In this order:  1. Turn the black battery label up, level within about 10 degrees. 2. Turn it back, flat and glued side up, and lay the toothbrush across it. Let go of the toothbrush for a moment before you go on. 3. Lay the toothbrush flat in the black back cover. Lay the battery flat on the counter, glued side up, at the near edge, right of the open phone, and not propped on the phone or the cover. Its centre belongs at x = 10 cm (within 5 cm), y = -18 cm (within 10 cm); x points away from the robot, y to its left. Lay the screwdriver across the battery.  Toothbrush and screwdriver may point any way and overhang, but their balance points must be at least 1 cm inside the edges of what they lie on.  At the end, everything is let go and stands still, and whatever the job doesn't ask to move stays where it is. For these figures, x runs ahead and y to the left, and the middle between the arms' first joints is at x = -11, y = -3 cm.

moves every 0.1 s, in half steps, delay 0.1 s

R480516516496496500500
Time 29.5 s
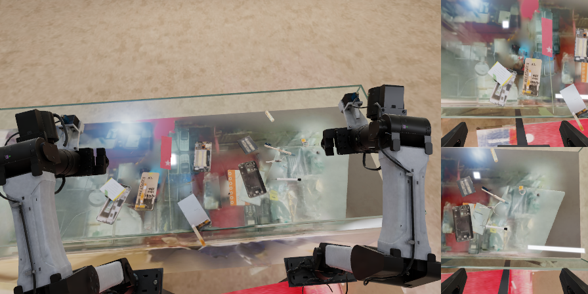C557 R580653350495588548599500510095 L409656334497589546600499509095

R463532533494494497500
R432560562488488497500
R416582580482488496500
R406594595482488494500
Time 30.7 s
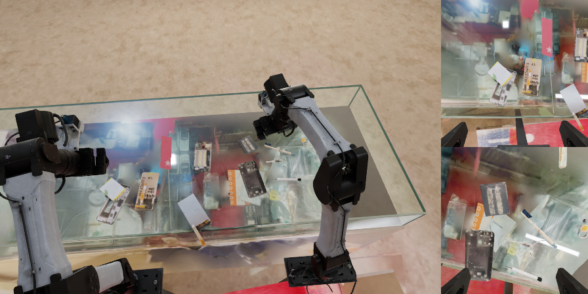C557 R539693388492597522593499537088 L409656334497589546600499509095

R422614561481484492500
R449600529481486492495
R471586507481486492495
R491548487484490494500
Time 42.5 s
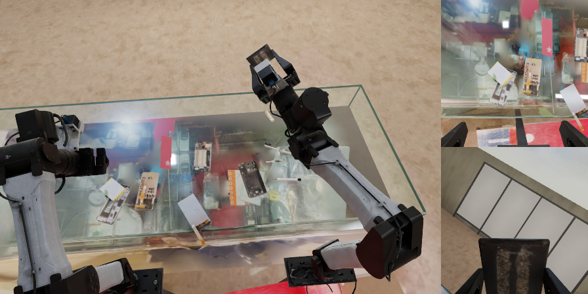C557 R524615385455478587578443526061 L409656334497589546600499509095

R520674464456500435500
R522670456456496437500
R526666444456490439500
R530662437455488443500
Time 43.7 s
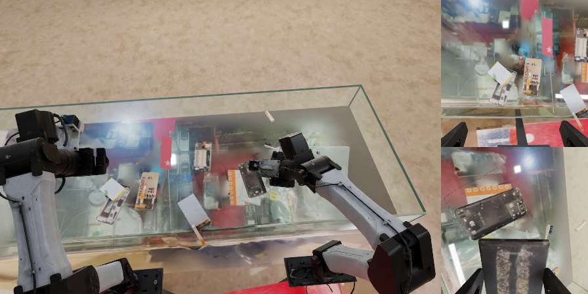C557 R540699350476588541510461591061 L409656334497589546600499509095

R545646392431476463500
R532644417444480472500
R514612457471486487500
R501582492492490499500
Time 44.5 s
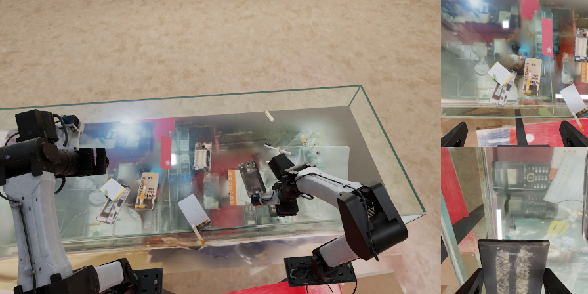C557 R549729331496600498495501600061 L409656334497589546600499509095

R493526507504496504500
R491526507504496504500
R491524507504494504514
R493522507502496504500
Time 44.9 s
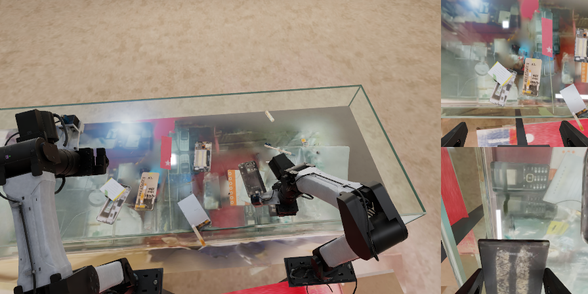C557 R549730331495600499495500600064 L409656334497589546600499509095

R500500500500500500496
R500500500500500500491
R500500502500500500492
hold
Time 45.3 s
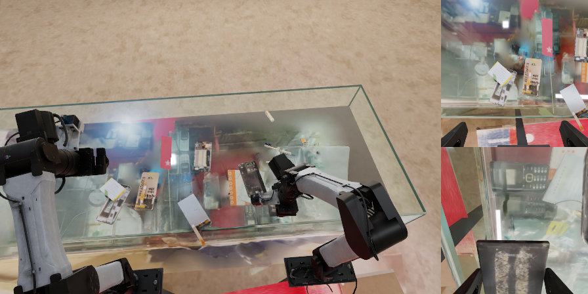C557 R549730331496600499495501600063 L409656334497589546600499509095

hold
R498500504
R498500504
R498498504502500500508
R500498504502500500508
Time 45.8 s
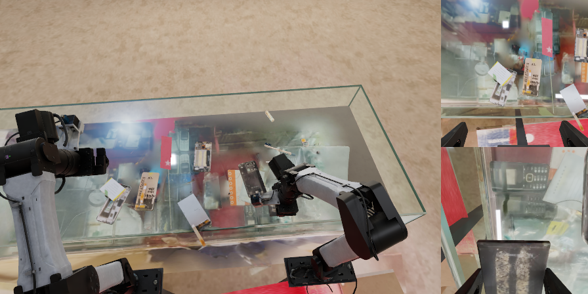C557 R549730331496600499495501600062 L409656334497589546600499509095

R499490506502500500514
R497480508504500500510
R497466508504500502508
R497452508
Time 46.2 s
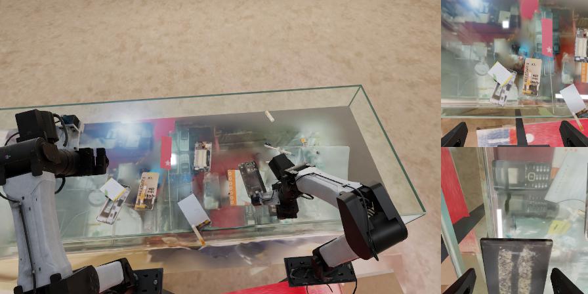C557 R549729331496600498495502600077 L409656334497589546600499509095

R500436522504502502500
R503428532502504500500
R513430574500516498495
R520438606498524496495
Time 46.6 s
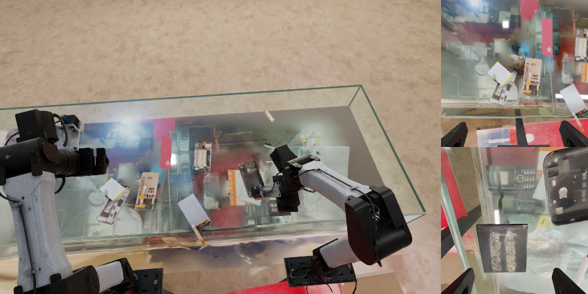C557 R549718338495600502498498600078 L409656334497589546600499509095

R529462635494530495491
R530478644493530493491
R532492646493532493491
R530498648495534493491
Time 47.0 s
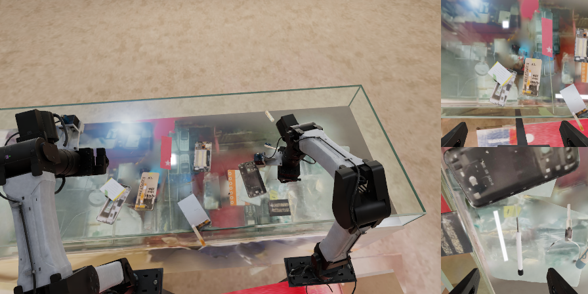C557 R553712364497600502515499599066 L409656334497589546600499509095

R528506641494534495491
R529512635494534495491
R523522599494528495491
R518528566492524495491
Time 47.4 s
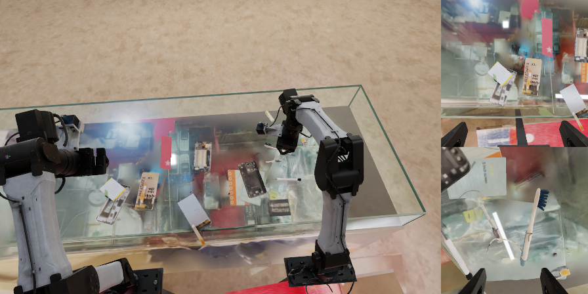C557 R557714390499600504531497595053 L409656334497589546600499509095

R512522521490516497491
R506512505492510497491
R506506497494506499491
R504504498498504500491
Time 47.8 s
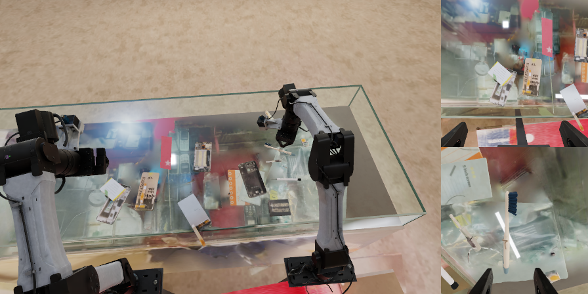C557 R558716393500600500537500593041 L409656334497589546600499509095

R504504502500502500492
R504506502500502500495
R502506502
R502504502
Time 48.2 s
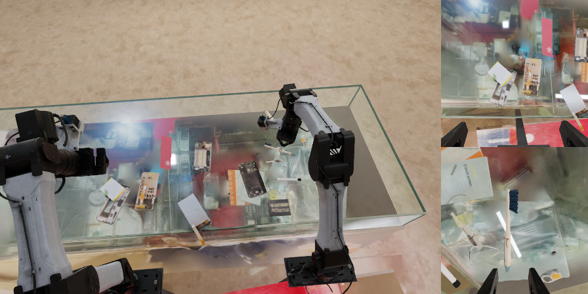C557 R559716392500600500538500593032 L409656334497589546600499509095

R500504502
R500504502
R500504502
hold
hold
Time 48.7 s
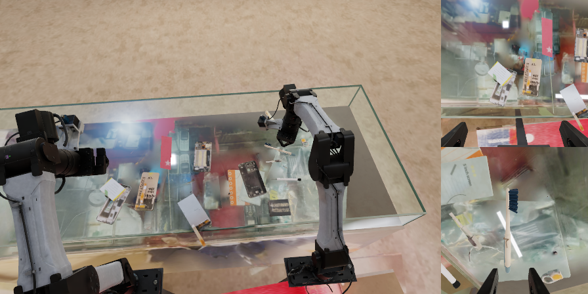C557 R559717392500600500538500593032 L409656334497589546600499509095

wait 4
R495524493
R487550487
R487568485498502500500
R489564493
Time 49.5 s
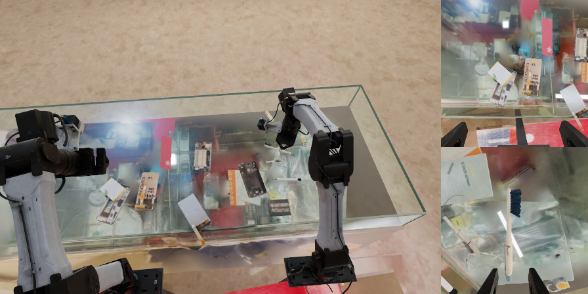C557 R559722391500600498538502592032 L409656334497589546600499509095

R489542509508502501500
R489536509
R489522505
R490514501
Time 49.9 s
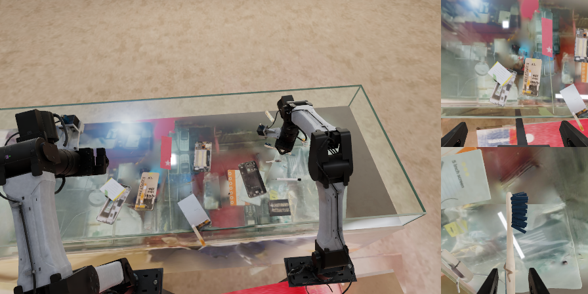C557 R559729391500600500540500592032 L409656334497589546600499509095

R490506497500498500495
R491502493498498500495
R491502491498498500492
R491502491498498500492
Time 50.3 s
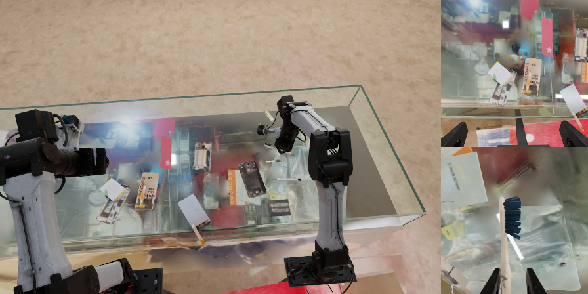C557 R559729392500600501540499592027 L409656334497589546600499509095

R491502491498498500492
R491502491498498500492
R491502491498498500492
R493502491498498500493
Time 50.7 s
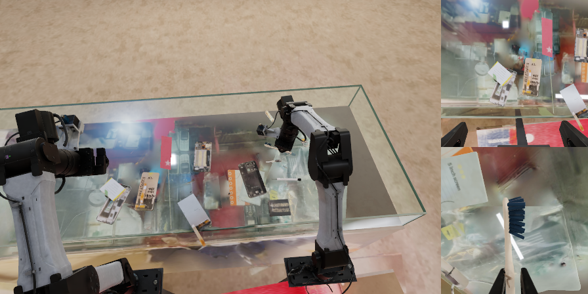C557 R558730392500600501540499592014 L409656334497589546600499509095

R494500495498498500495
R498498498500500500495
R500498500500500500495
R500498500500500500495
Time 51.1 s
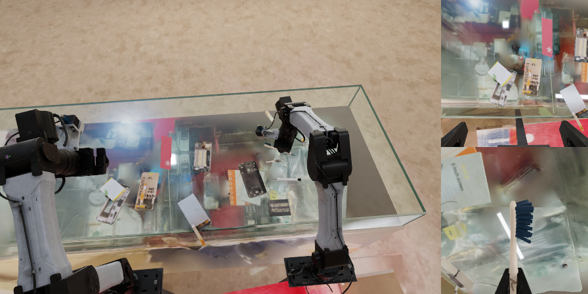C557 R558730391500600500540500592008 L409656334497589546600499509095

R500486500500500500495
R500472500500500500506
R500452500
R500432500
R496418478502516500500
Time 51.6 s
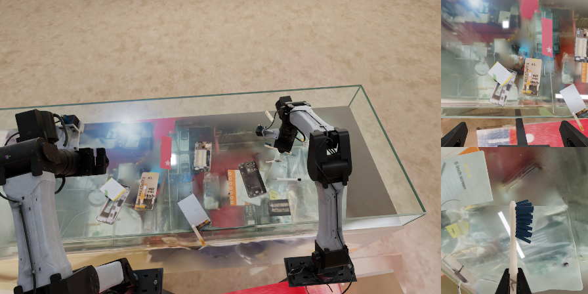C557 R558728391500600498540501592008 L409656334497589546600499509095

R493410449502534500500
R487414402502556500500
R484424372504572500500
R482446358506584501500
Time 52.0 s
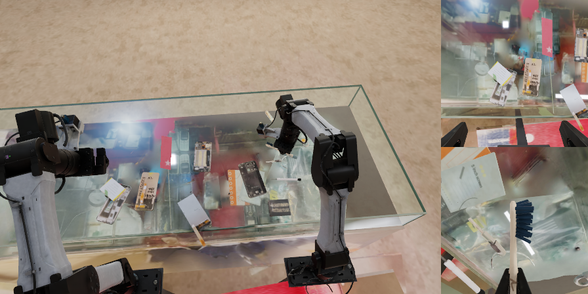C557 R556718376501600496557503582008 L409656334497589546600499509095

R479462365510592501500
R478478373512596501500
R478486377512598501500
R479494385512596501500
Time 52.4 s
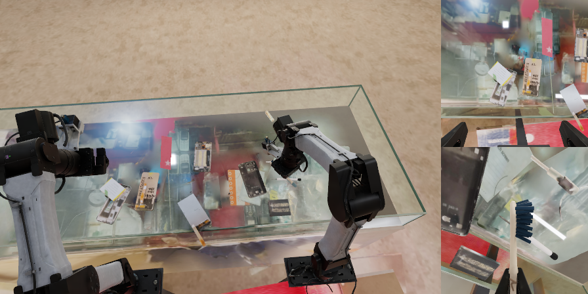C557 R554715353501600495582502556008 L409656334497589546600499509095

R478498393512592501500
R483506422512578503500
R487510447510566503500
R490506483510546503500
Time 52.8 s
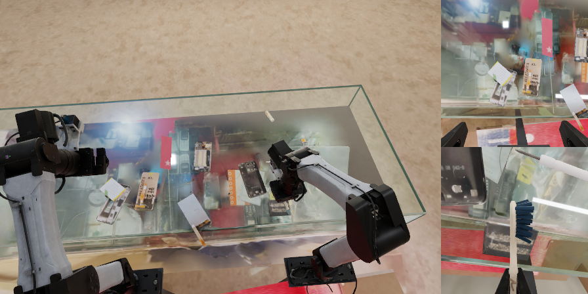C557 R551717332501600496598500521008 L409656334497589546600499509095

R492500503510528503500
R493492513510516505500
R495492514508508505500
R495492510508504505500
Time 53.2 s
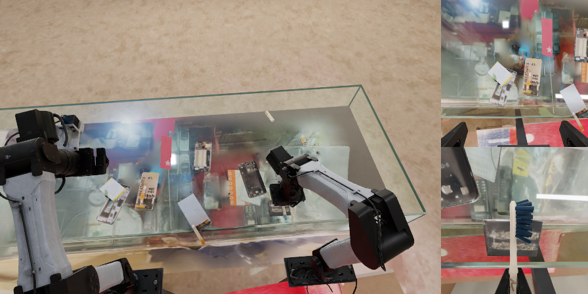C557 R550718330501600497600499507008 L409656334497589546600499509095

R497492510506504503500
R499492508506502503500
R499494506
R500496504
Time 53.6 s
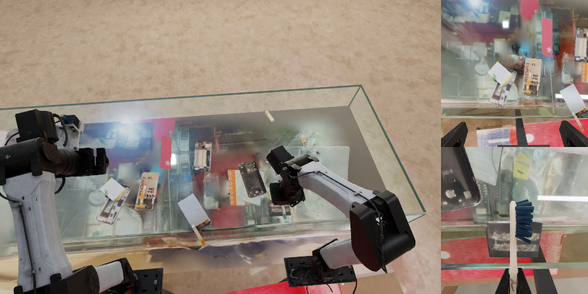C557 R550717331500600499600500505008 L409656334497589546600499509095

hold
hold
hold
R500522504
R501546508
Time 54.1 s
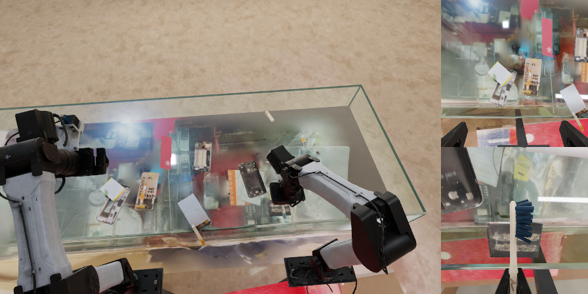C557 R550717332499600501600501505008 L409656334497589546600499509095

R501562506
R504570504
R499554508
R499540510
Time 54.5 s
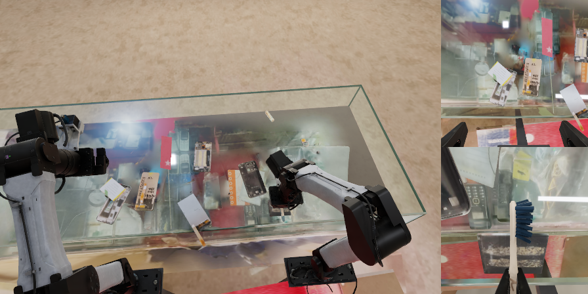C557 R550726331500600499600500505008 L409656334497589546600499509095

R497524510
R500516504
R502512500
R504512496
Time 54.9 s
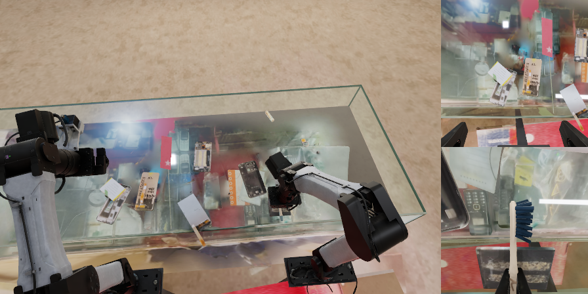C557 R549728333498600502600502505008 L409656334497589546600499509095

R505510494496500498514
R505510494
R505506494
R504502496496500498494
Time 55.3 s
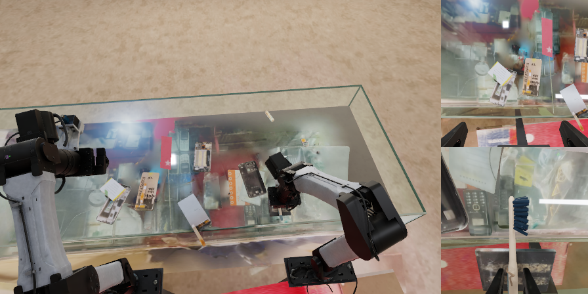C557 R550729333499600501600501505021 L409656334497589546600499509095

R502490496498500500507
R502480496498500500510
R502466496498498500511
R500450500
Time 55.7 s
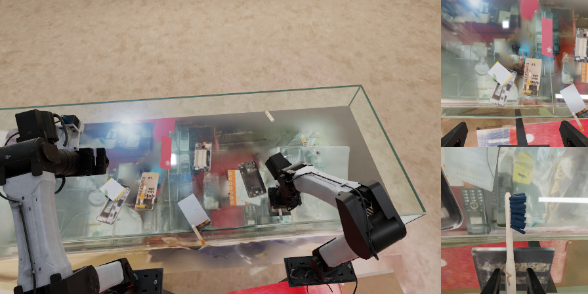C557 R550728332500600499600500505028 L409656334497589546600499509095

R497452506
R497464506
R500480500
R500484500
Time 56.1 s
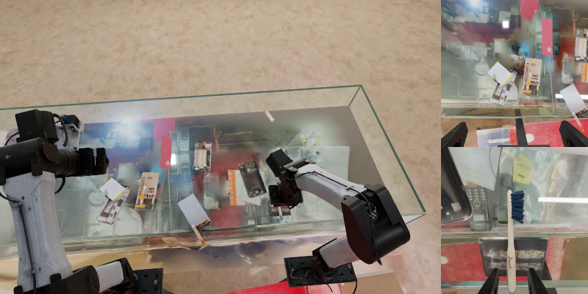C557 R550724332500600499600500505031 L409656334497589546600499509095

R500484502
R498484504
R497486506
R497490506
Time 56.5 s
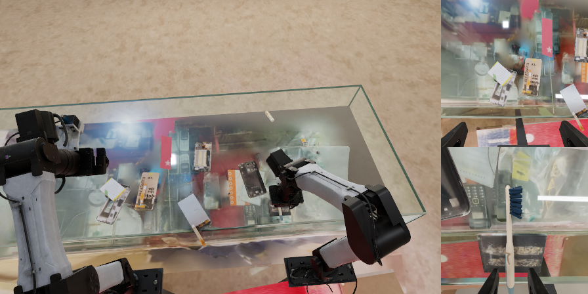C557 R550723332500600499600500505031 L409656334497589546600499509095

R498494504
hold
hold
hold
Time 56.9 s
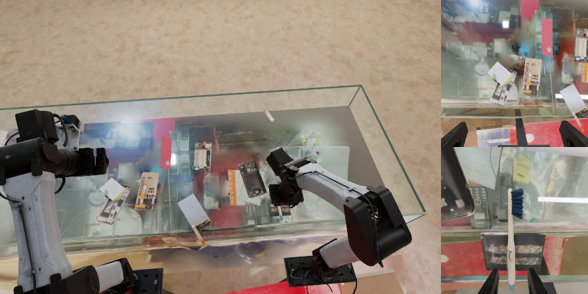C557 R550722332499600500600501505031 L409656334497589546600499509095

R497514506
R495528512500498500500
R495538512
R497546508
R500542502
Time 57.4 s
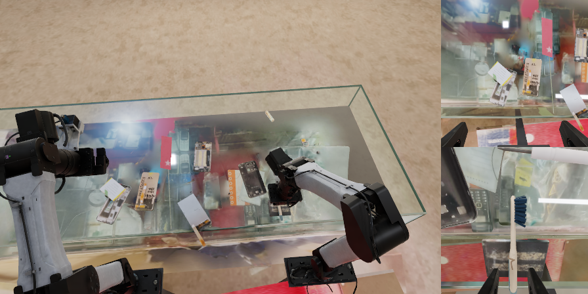C557 R549724334499600501600501506031 L409656334497589546600499509095

R502538498
R502530496
R503524494
R505520492496498498495
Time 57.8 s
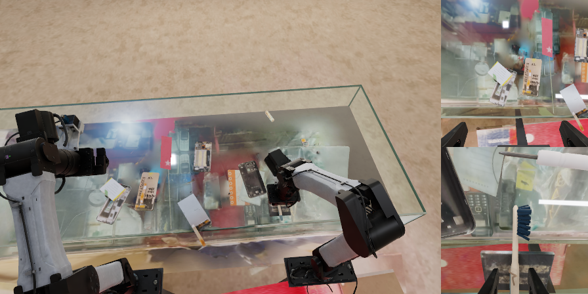C557 R549727335498600502600501506031 L409656334497589546600499509095

R505518490496498498495
R505518488496498498492
R505518488496500498492
R505514490496500498492
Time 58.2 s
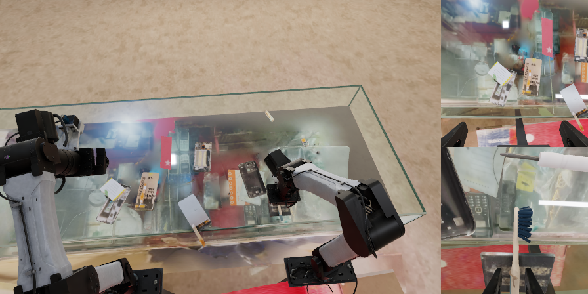C557 R549728334499600501600501507021 L409656334497589546600499509095

R502508496498500500492
R500504500500500500492
R500502500500500500493
R500502500500500500495
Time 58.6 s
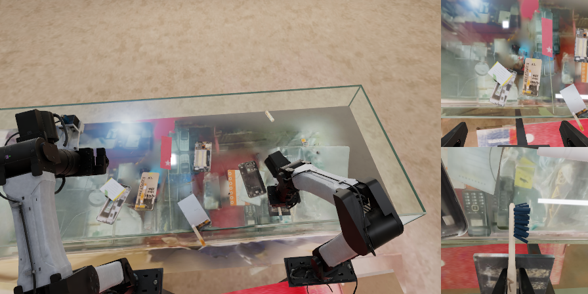C557 R550729334499600500600501507012 L409656334497589546600499509095

R500502498500500500495
R500502498500500500495
R500502498500500500495
R500486498500500500495
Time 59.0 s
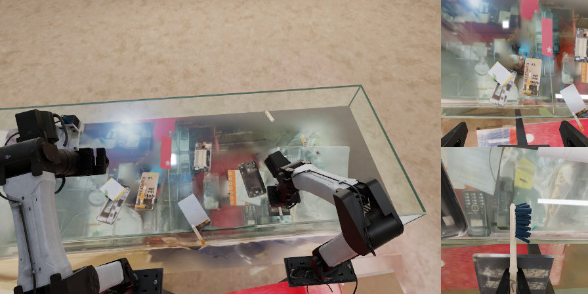C557 R550729334499600501600500507008 L409656334497589546600499509095

R500472498498500500506
R498446500
R496420504500498500500
R464410539502490502500
R437414566502482502500
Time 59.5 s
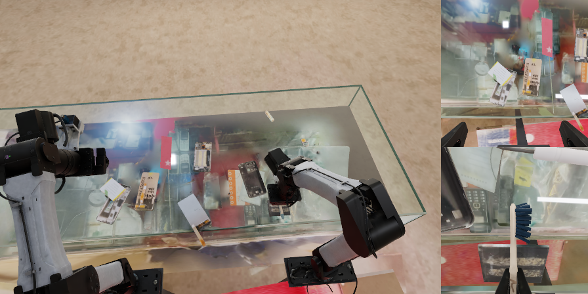C557 R549724335500600500600500507008 L409656334497589546600499509095

R411444588498476500500
R401474593494472497500
R421496571494476495500
R441502553496480498500
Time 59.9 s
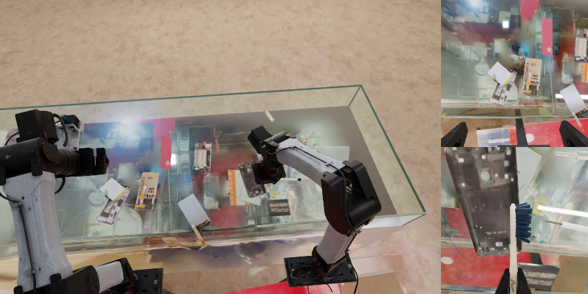C557 R533717353499600501598501520008 L409656334497589546600499509095

R470496523496488498500
R485490509498492498500
R494486499
R496484498
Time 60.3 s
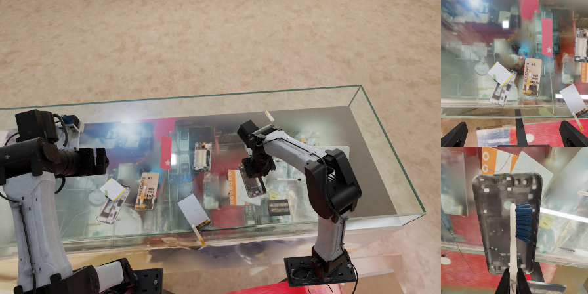C557 R529719356499600500597501524008 L409656334497589546600499509095

R496484498
R496484500
R496486500
R496490502
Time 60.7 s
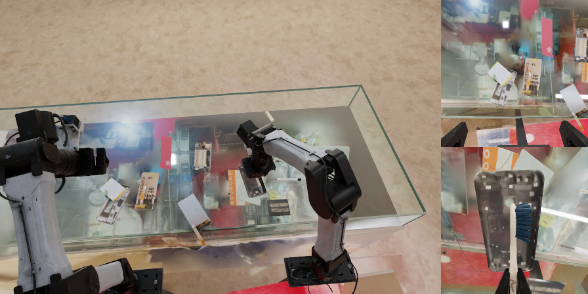C557 R529718356500600500597500525008 L409656334497589546600499509095

R498494500
R500496500
hold
hold
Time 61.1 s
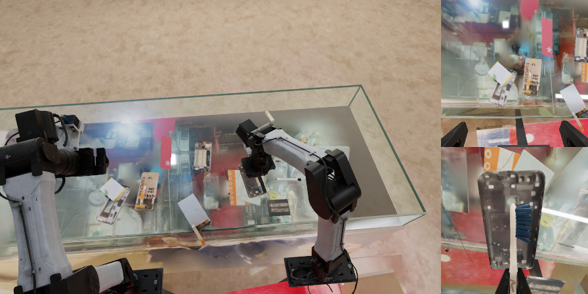C557 R529717356500600499597500525008 L409656334497589546600499509095

hold
R495520512
R490544519
R490562519
R492576517
R497566510
R500554504
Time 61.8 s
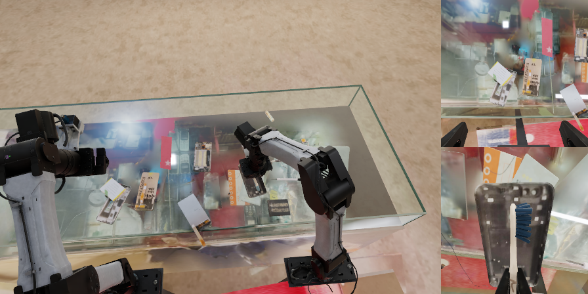C557 R527725358500600500597500526008 L409656334497589546600499509095

R502536502
R502526502
R504522498
R506522497
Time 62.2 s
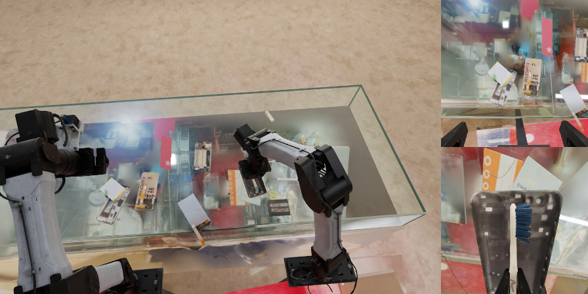C557 R527726359499600501597501526008 L409656334497589546600499509095

R507522495496500498514
R507520495
R507516495
R504508496498500500494
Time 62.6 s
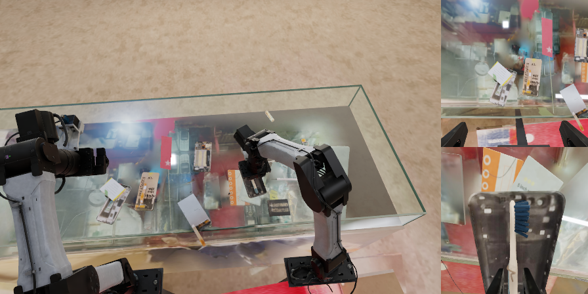C557 R527728359499600500597501526021 L409656334497589546600499509095

R502492498498500500508
R502482500500500500510
R502464500500500500510
R500450502
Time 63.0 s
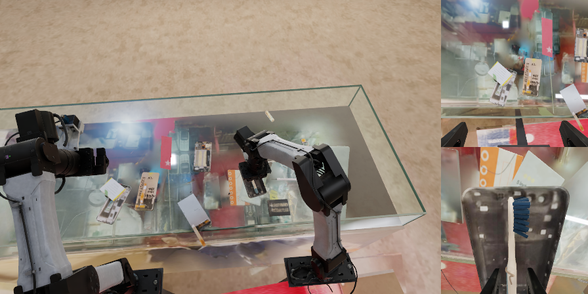C557 R528729358500600499597500526029 L409656334497589546600499509095

R498450504
R497458506
R500466502
R500468504
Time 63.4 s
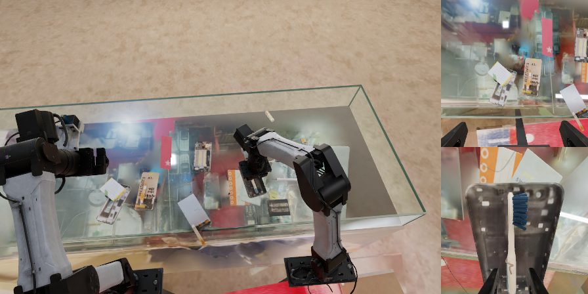C557 R528726358501600497596500526031 L409656334497589546600499509095

R497468506506500503500
R497468508506500503500
R495470508506500505500
R495480508
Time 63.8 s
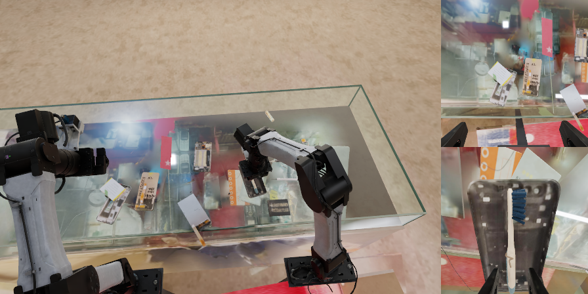C557 R527723358500600499596500526031 L409656334497589546600499509095

R498492502
hold
hold
hold
